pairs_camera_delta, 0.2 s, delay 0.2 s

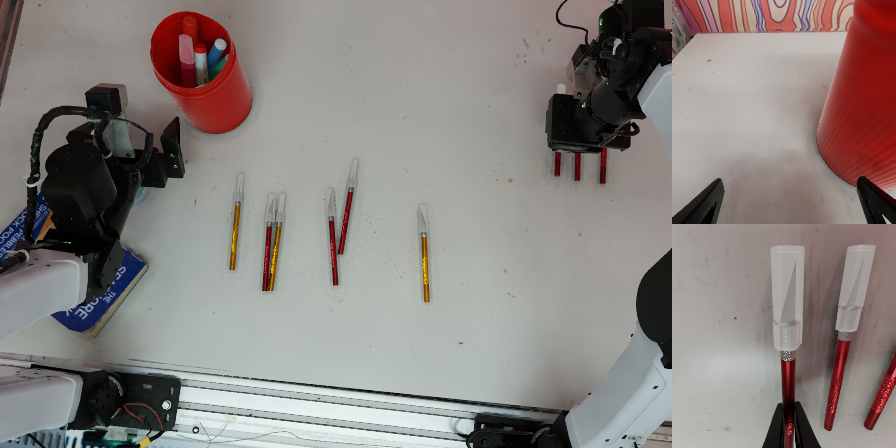R 329 -117 752, -1 19 98, 99 12 -1, 7. L -275 -141 726, 6 -79 61, 100 7 0, 93. Camera 746, 0 -18 -98

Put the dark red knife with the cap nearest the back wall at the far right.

R: position x=+4 y=+1 z=+9 rotation rx=-0.2 ry=+0.4 rz=-0.6 grip=-7 | L: position x=+0 y=+0 z=+0
